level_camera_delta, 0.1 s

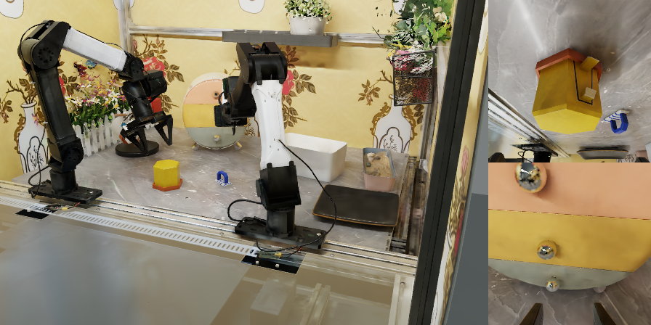R -57 386 1480, -19 37 91, 98 0 20, 40. L -251 411 1270, 39 89 -25, 56 -1 83, 93. Camera 528, 0 34 94, 100 0 0

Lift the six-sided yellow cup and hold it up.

R500503500499500500501 L503511492496500498501
